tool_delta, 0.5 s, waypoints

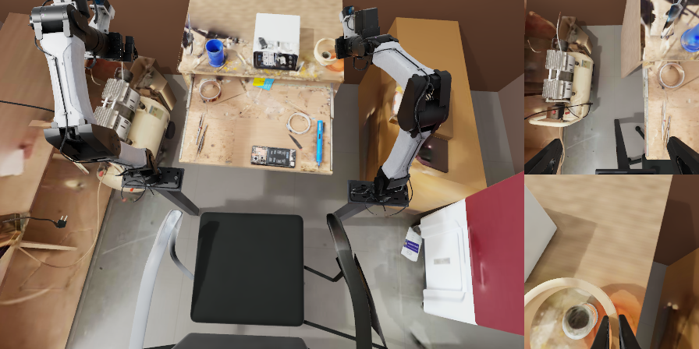R 288 825 747, -19 72 67, 96 0 27, 10. L -403 672 573, 2 89 45, 100 1 -6, 95. Camera 985, 1 95 30, 100 -1 0

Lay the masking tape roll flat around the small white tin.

R479501528501495500490 L500500500500500500501
